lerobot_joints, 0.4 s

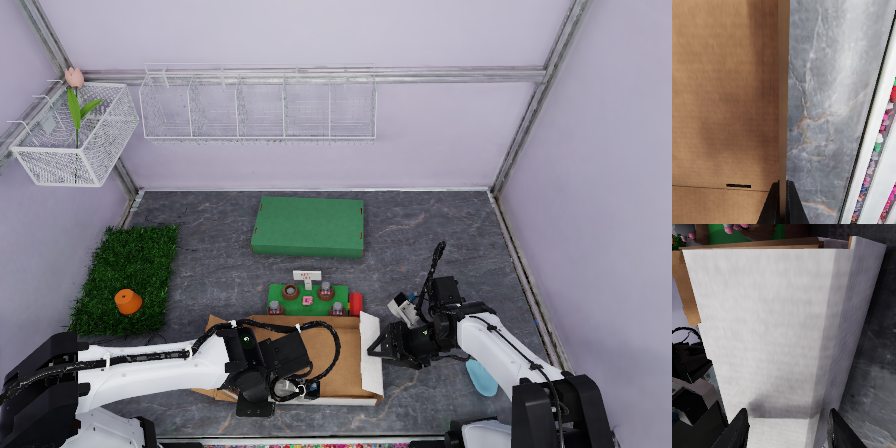R joints 8 72 35 -44 -48 12, 182 -150 76, 1 76 -65, -2 -65 -76, 50. L joints -66 85 53 -56 -4 26, 108 88 46, 7 2 -100, -100 3 -7, 2. Camera -128 -54 864, 65 -1 -76, -1 -100 0
{"right_j1.pos": 8.0, "right_j2.pos": 72.1, "right_j3.pos": 35.4, "right_j4.pos": -44.3, "right_j5.pos": -48.5, "right_j6.pos": 12.3, "right_grip.pos": 54, "left_j1.pos": -66.0, "left_j2.pos": 85.5, "left_j3.pos": 52.7, "left_j4.pos": -56.2, "left_j5.pos": -4.5, "left_j6.pos": 25.5, "left_grip.pos": 3}

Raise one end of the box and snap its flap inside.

{"right_j1.pos": 13.8, "right_j2.pos": 71.6, "right_j3.pos": 36.0, "right_j4.pos": -39.7, "right_j5.pos": -44.3, "right_j6.pos": 22.1, "right_grip.pos": 53, "left_j1.pos": -65.5, "left_j2.pos": 88.2, "left_j3.pos": 49.9, "left_j4.pos": -51.0, "left_j5.pos": -3.5, "left_j6.pos": 25.1, "left_grip.pos": 0}
